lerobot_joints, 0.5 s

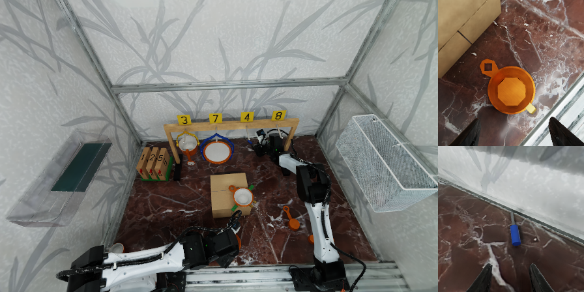R joints 8 145 107 7 -19 -11, 652 -159 40, 75 43 -50, 50 -87 0, 37. L joints -73 70 43 -37 -12 -26, 110 46 89, 31 -35 -88, -71 -71 4, 73. Camera -54 50 869, 65 1 -76, -2 -100 -3
{"right_j1.pos": 8.0, "right_j2.pos": 145.2, "right_j3.pos": 107.1, "right_j4.pos": 7.0, "right_j5.pos": -18.7, "right_j6.pos": -11.2, "right_grip.pos": 40, "left_j1.pos": -72.9, "left_j2.pos": 70.1, "left_j3.pos": 42.7, "left_j4.pos": -36.6, "left_j5.pos": -11.7, "left_j6.pos": -26.3, "left_grip.pos": 80}

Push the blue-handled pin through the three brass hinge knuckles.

{"right_j1.pos": 7.7, "right_j2.pos": 148.2, "right_j3.pos": 111.9, "right_j4.pos": 4.8, "right_j5.pos": -18.7, "right_j6.pos": -11.0, "right_grip.pos": 40, "left_j1.pos": -72.9, "left_j2.pos": 70.0, "left_j3.pos": 42.7, "left_j4.pos": -36.6, "left_j5.pos": -11.7, "left_j6.pos": -26.3, "left_grip.pos": 81}
